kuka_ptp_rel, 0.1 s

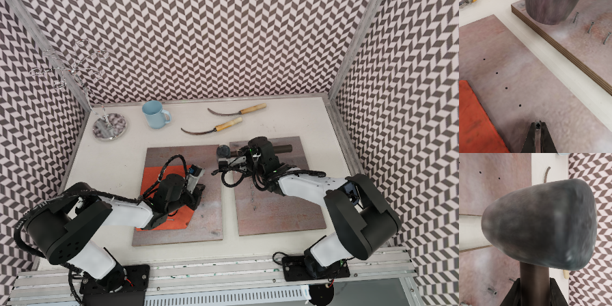R joints 29 87 41 13 0 -74, 367 -96 119, 72 41 -56, 61 3 79, 24. L joints -43 95 26 34 1 -5, 282 46 40, 58 -56 -59, -65 -76 8, 5. Camera -97 -43 847, 54 -2 -84, -5 -100 -1

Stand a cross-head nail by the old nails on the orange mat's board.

R: GRIP(0.0)
L: PTP_REL {A1 0.01, A2 -0.06, A3 -0.02, A4 0.00, A5 0.01, A6 -0.02}
L: GRIP(0.0)
